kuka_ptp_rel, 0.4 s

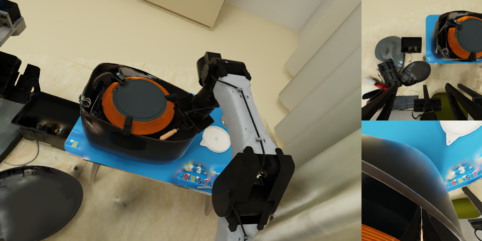R joints 15 126 123 -83 -11 51, 418 -85 142, 2 20 -98, -58 -79 -17, 4. L joints 12 77 98 -84 7 12, 276 270 311, 47 -1 -88, -2 -100 0, 95. Camera 2 1 700, 61 -11 -78, 16 -95 26

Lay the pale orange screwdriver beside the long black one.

R: PTP_REL {A1 2.59, A2 -5.97, A3 -2.39, A4 1.48, A5 5.56, A6 2.11}
R: GRIP(0.0)
